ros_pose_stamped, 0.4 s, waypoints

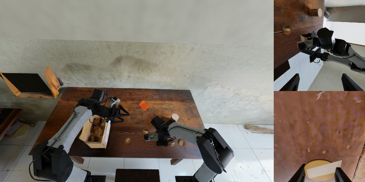R 238 -135 17, 1 1 -100, 100 -6 1, 48. L 286 101 266, -2 -89 -46, 1 -46 89, 72. Camera -49 47 867, 67 -2 -74, 0 -100 3
right_pose: {position: {x: 0.2376, y: -0.1353, z: 0.0170}, orientation: {x: 0.727, y: 0.686, z: 0.008, w: 0.001}}
right_gripper: {position: 0.0481}
left_pose: {position: {x: 0.2859, y: 0.1013, z: 0.2661}, orientation: {x: 0.854, y: 0.002, z: -0.011, w: 0.519}}
left_gripper: {position: 0.0720}

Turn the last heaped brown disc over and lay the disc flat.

right_pose: {position: {x: 0.2366, y: -0.1360, z: 0.0164}, orientation: {x: 0.729, y: 0.684, z: 0.012, w: -0.003}}
right_gripper: {position: 0.0698}
left_pose: {position: {x: 0.2863, y: 0.1007, z: 0.2659}, orientation: {x: 0.855, y: 0.000, z: -0.010, w: 0.519}}
left_gripper: {position: 0.0722}
